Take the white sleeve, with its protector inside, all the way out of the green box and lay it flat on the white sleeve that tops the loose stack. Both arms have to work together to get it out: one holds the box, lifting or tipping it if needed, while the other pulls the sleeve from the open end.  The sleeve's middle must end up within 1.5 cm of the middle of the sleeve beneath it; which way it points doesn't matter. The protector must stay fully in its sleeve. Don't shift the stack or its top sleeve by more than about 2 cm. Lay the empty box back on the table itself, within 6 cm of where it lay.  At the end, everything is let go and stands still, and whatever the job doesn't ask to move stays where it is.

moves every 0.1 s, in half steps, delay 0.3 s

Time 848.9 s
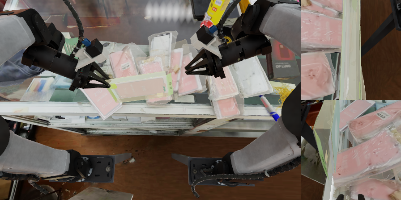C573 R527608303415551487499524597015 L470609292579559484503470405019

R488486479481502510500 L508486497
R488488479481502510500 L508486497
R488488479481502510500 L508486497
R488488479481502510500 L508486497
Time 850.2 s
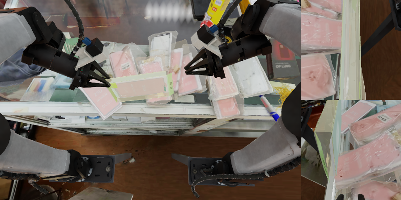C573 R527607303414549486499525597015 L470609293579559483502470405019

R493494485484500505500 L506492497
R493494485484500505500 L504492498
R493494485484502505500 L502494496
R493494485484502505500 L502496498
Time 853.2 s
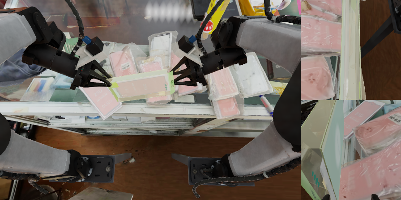C573 R516614299413547482498532595040 L471608293580557484503469405019

R495484494
R495484494
R495484494
R495484494
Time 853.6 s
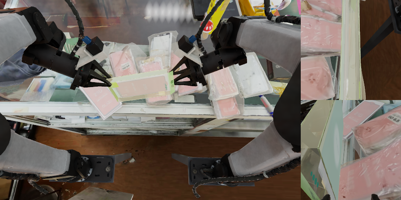C573 R516614300413547483498532595040 L471608293580557484503469405019

R497486494
R498492496
R500498496
hold
hold
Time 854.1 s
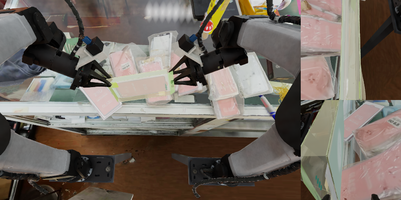C573 R516613299413546484498531595040 L471608293580557484503469405019

R496502496
R492504497
R482508496
R474510496
R470512499502500502495
R468512503502500502495
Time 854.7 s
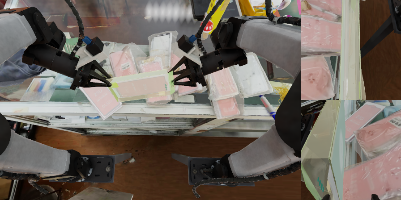C573 R515613299413546483498532595040 L471608293580557484503469405019

R474508506502502502493
R481504508
R491502511502502500483
R497500512502502500485
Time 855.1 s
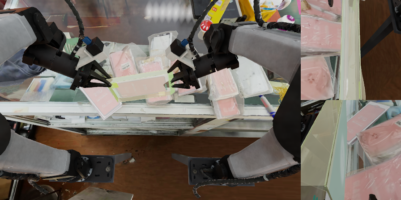C573 R510615297413545482497533594035 L471608292580557483503469405019

R509500515502502502488
R518498519504502502495 L499496494
R526496522 L499496492
R534498525 L499496492
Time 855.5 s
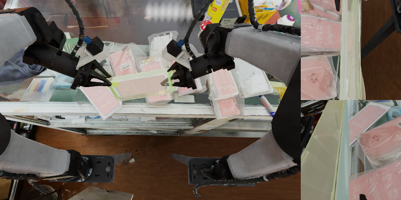C573 R508615297413545482498534594017 L471609293580558485504470405019

R540500525 L499498492
R544506522 L497500490
R544508516 L495500490
R541508512 L495500490498504502490
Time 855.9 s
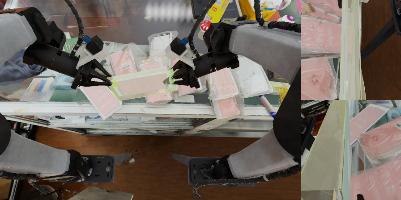C573 R511613297412544482498533594014 L471608294581556486504470405019

R532508501504498496487 L495502488498504504490
R526508494504496496487 L495502488498504504490
R522512496503498494500 L497502488496506504490
R522510496503498494500 L497500486496504504490
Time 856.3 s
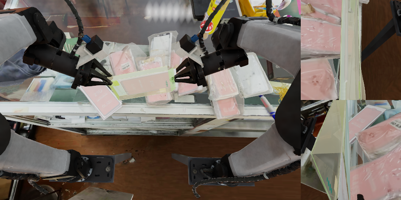C573 R516612298411543483498534594009 L471608294582556486504470405019

R521508490501500494500 L497500486496504504490
R521506488501500494500 L495500488496504504490
R519504484499500492499 L495500488496504504490
R515502485499498492499 L495502490
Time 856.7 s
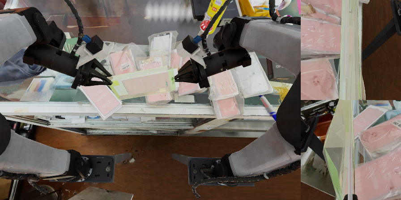C573 R517611297411542482497532595003 L471608294581556486504471404019

R513504487499498492498 L495502492
R511506489497498494498 L495502494
R511508491497498494498 L496504496
R511508491497498494498 L496504496
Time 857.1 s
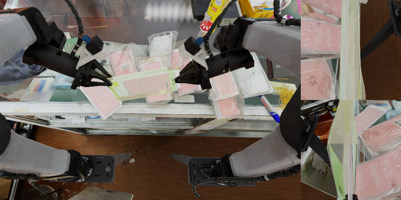C573 R518611296411543483497531595003 L471608293581556485503469405019

R511508491497498494498 L494504497
R511508491497498494498 L496504496
R511508491497498494498 L496504496
R511508493497498494498 L496504496
R511508493497498494498 L494504497
R507508493497498494498 L494504499
R505508493 L494502499
R506508495 L496502498
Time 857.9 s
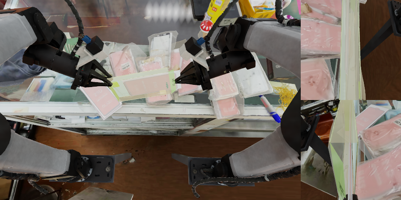C573 R518611295411543483497531595003 L471608293581556484503469405019

R506508495 L496502498
R506506495 L496502498
R506506495 L496502500
R506506495 L496502500
R506508495 L496502500
R506508495 L496502500
R506506495 L496502500
R506506495 L496502500
R506506497
R506506497
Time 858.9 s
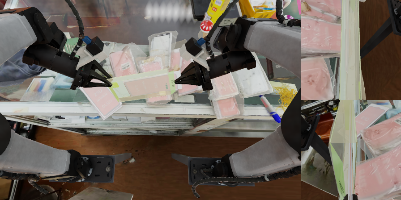C573 R518611295411543483497532595003 L471608292581557484503469405019

R504506498
R504506498
R504506498
R512502497 L492500501
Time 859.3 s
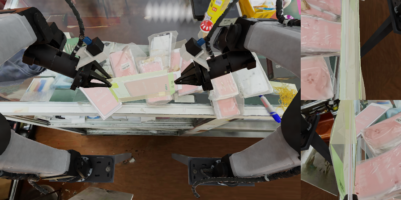C573 R519611295412543483497532595003 L471608292580557483502469405019

R518500496502498496498 L486500499
R532494495504500496498 L472502498504500500490
R540490496506498495498 L460504500
R552488499508498495498 L446508499506498497490
R558488501510496495498 L440510497
R562488497510498495498 L437508492506498499490
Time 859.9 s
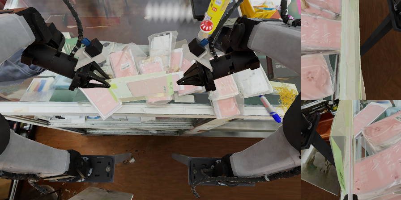C573 R521610294411544484498532595003 L469609292580558483502470405019

R563488490509498493498 L436504486506498503490
R559488485507502493498 L442498479507496505490
R555484483511504491498 L445494473505492508490
R547482484511504491498 L455490472505492508490
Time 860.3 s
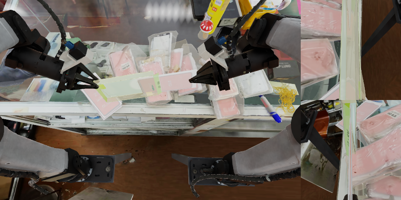C573 R531608295412546488501527596003 L459610292580559488504474404019

R539482483509504493498 L463488469503492508490
R525488486 L477492470494482499490
R515494491 L485496469485470489490
R504494496 L487500469478460484490
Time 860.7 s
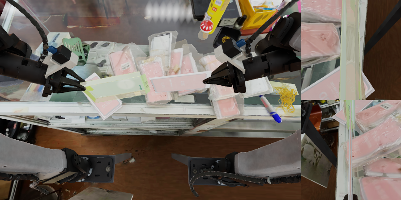C573 R540606293414550495506521598003 L450609290578562495510480403019

R496494498496502502498 L486496475476454480490
R486492503492506501498 L482496481478450478490
R478490506490510501498 L480496484478448476490
R467490511488518499498 L478500480476448476490
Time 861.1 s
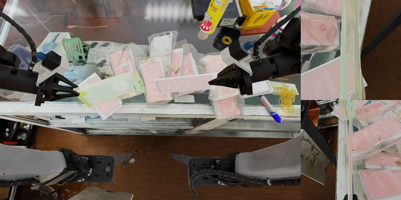C573 R543606292415552496507519598003 L446609285579561502522475406019

R455490516486522499498 L474502480476448478490
R438486522480530502498 L472504478476448478490
R428484528476536504498 L470506477476450478490
R414484530472542506498 L470508475478452478490
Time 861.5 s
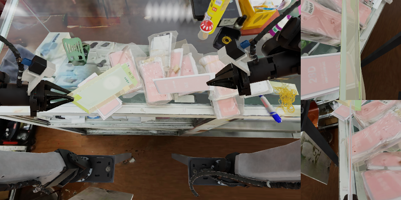C573 R540605291416554496511523597003 L442610282582555516542462417019

R408484532469546509498 L469510473478452478490
R429484534475540512498 L480506480482464481490
R429486536473540514498 L482508479482466479490
R423488535469540517498 L480510476482464477490
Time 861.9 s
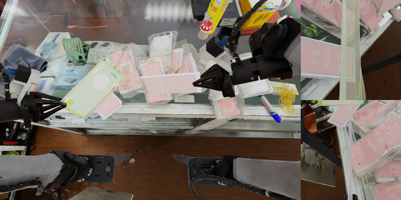C573 R529605290418557500523533591003 L436612277580551531557450435019

R432488528477532514498 L484510477484468479490
R426486527477534514498 L484512473482466476490
R422488531475538514498 L483514469479466472490
R436490530483530512498 L490514473482472474490
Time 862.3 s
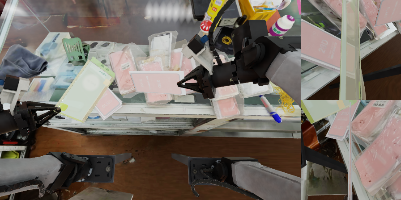C573 R518605290418557504537548580003 L432613274577548543564442450019

R430488530481534514498 L489514469481472472490
R425488535481540514498 L491516465481470470490
R412490530477544516498 L488518459481464462490
R406486530478546520498 L486518457482462459490
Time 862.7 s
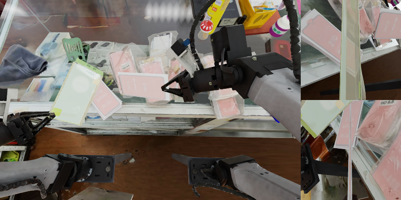C573 R508607288417556506546560565003 L428615270572544553566434465019

R411480538480552524498 L491518461484464457490
R411474540482554528498 L493516464488466455490
R411468540485556531498 L493514470492466453490
R411462540487556535498 L492514477496468452490
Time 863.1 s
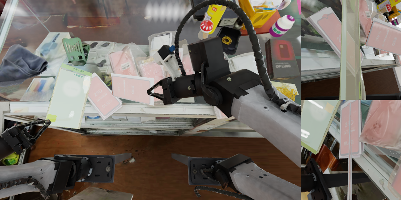C573 R497611286418557510555570545003 L423617265566538565562423482019

R413462538485556537498 L491516487498468452490
R415466536485556539498 L486516495502468452490
R418468531483554540498 L479520512504468449490
R420468527486554541498 L470526525506466451490
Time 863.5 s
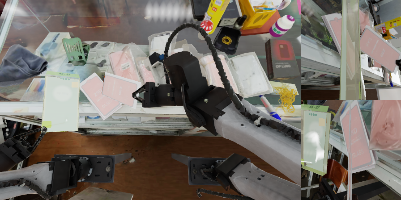C573 R485613285419555520558578522003 L420620261558527576547412495019

R424466523486554543498 L464536545506466451490
R425466519488554545498 L459544558504468453490
R444462523494544541498 L468536551503476466490
R448462521496542541498 L476534550499480470490
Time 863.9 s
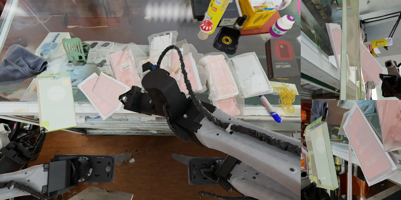C573 R474616284420552531554584498003 L417623262551512585525403499019

R451462518498540540498 L480530546498480474490
R449468511497538538498 L484530544498484474490
R452470504497534536498 L491532529498488480490
R461468507499532534498 L495532514497492488490
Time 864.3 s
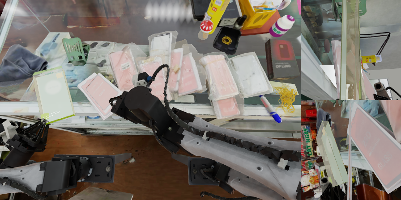C573 R467617282423547542544588482003 L413628270543502590509400498019

R463464511501528534498 L498530504497494492490
R465464511503524532498 L502526502497496492490
R469460513505518530498 L506522499499498492490
R469460511504516528498 L508520499499500492490
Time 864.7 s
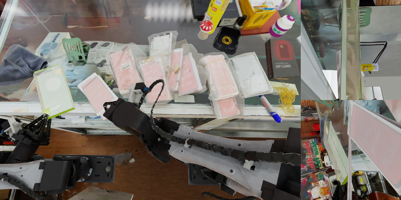C573 R463620280426545550536589472003 L411633274539500592503400499019

R468460507504516528498 L508522499499500492490
R464466503504516528498 L508522499
R464466503504514528498 L510522499
R468462507504512526498 L510516499
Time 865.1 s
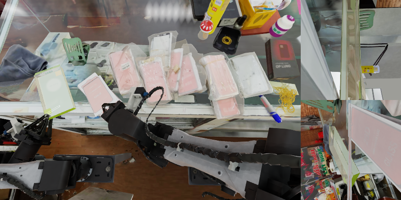C573 R462621279428543555530590468003 L410635275538500593502400499019

R471460511506508524498 L510512499
R473458512506506522498 L510510499
R473458510506504522498 L510508499
R471458511506504522498 L512508499
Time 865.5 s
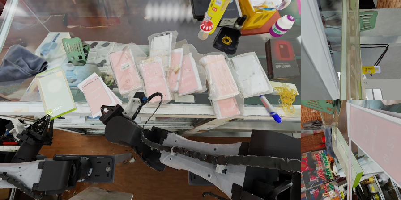C573 R460622278430541558526591466003 L410637275538500593502400499019

R471458511506504520498 L512508499499502494490
R471458511508502519498 L510508497
R471460509508502519498 L510508497499500494490
R473462508508502519498 L512506499499500494490
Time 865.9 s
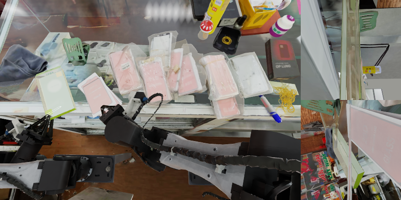C573 R461622278430541558525591466003 L410637275537500593503400499019

R473462508508502519498 L512506499499502494490
R473462508508502519498 L512506499499502494490
R473462508508502519498 L510506497499502494490
R473462508508502519498 L510506497499500494490
R474462506506502518498 L512506499499502494490
R478462506506502518498 L512506499499502494490
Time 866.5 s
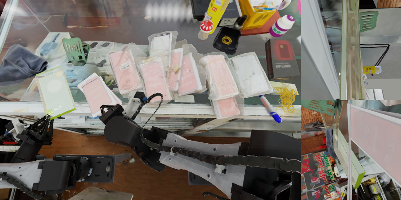C573 R460621279430541559524591466003 L410637275537500593503400499019

R486468505505502514498 L512506499499502494490
R492476505503502512498 L510506497499500494490
R492482503503500510498 L510506497499500494490
R492482503503500510498 L510506499499502494490
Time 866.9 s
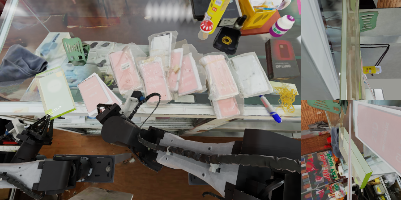C573 R458619279429537560521592467003 L410637275537500593503400499019

R492484501503500508498 L510504499499502494490
R494484501503500508498 L510504497
R494486503501500508498 L510504497
R494486503501500508498 L510504499
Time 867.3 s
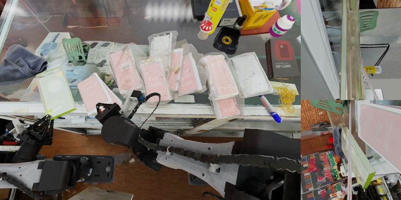C573 R458618279429536560520593468003 L410638275537500593503400499019

R494486501501500508498 L510504499
R494486501503500508498 L510504499
R497506514503500510498 L510506497499500494537
R502526528503500512498 L510508497499500494537
R504534526503498512498 L508506499500502496529
R505528516503498510498 L508504499
R500498504505496512514 L506502497
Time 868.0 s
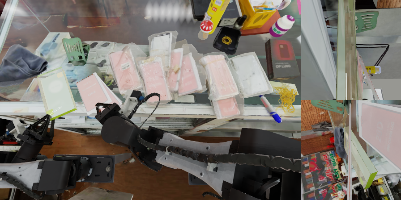C573 R457619280429535561518593468003 L410638275537500593502400499039

R500490498503496508510 L506502497
R502490498503496506515 L506502497
R502492498502496504507 L506502497
R504504496502496504505 L505502493
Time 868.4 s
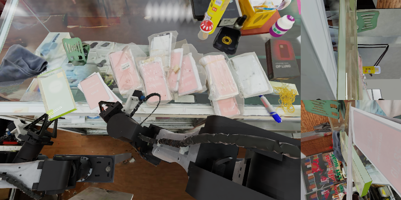C573 R457624283428533561516593468009 L410638275537500593501400499055

R505516493 L503502490
R507528491 L498502480
R507538489 L494502472
R507532493 L491502467
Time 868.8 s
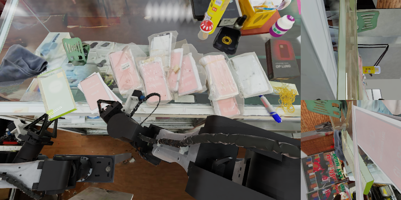C573 R457624283428532561515594468020 L410638275537500593501400499055

R504522496 L493500464
R509508487503498506500 L497498464499504494500
R512498479503498506500 L499494464499506492500
R519492466503498506500 L501492468499506490500
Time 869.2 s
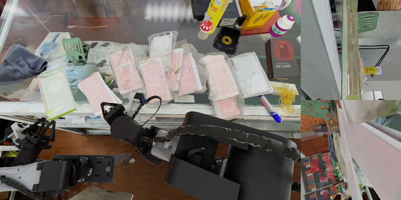C573 R458631282428534561516593468020 L408639271536501593503400499055

R523488460 L500490472499506490500
R525470464503500506500 L502490478499506488500
R521448470503502510500 L502490482501504488500
R517432482503502512500 L505490488501504488500
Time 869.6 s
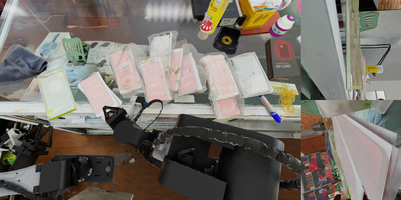C573 R460634279428534560518593468020 L406640266535502594505400500055

R513444489501502506500 L505490492501504488500
R517466492 L505490493501504490500
R517482492 L503490494501502490500
R515488493 L503490494501502490500
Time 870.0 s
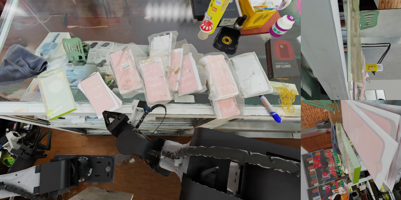C573 R461626274426530560514594470020 L406640264536502593504400500055

R513488493 L504488496501502490500
R512486495 L504488496501502490500
R510482495 L504490496501502490500
R508482495 L502490496501502490500
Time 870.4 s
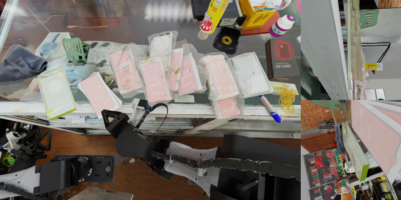C573 R462622274426530561514594470020 L406640263537502593504400500055

R506484495 L502490496501502490500
R504488496 L502490496501500490500
R502490496 L504490496501500490500
R502490498 L504490496501500490500
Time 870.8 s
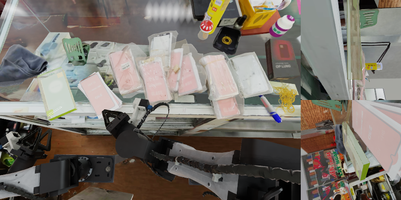C573 R463620273427532560515594469020 L406640263537502593504400500055

R502486498 L504490498501502490500
R502486498 L504490498501502492500
R502486498 L504490498501502492500
R500486498 L504490498501502490500
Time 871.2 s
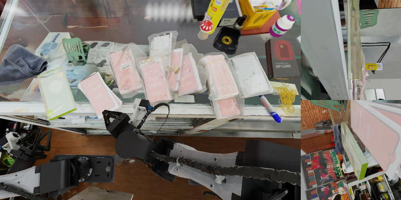C573 R464620273427533560517594469020 L406640263537502593504400500055

R500486498 L504490498501502490500
R500488500 L504490498501502490500
R502490500 L504490498501502490500
R502490500 L504490498501502490500
R500490500 L504490498501502492500
R502490500 L504492498499502494500
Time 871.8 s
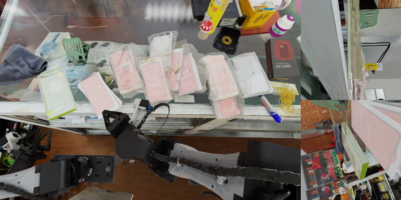C573 R464620273427533560516594469020 L406640263537501593504400500055

R502490500 L504492498499500494500
R502490500 L502494498
R502492500 L500494498
R502492500 L500494498
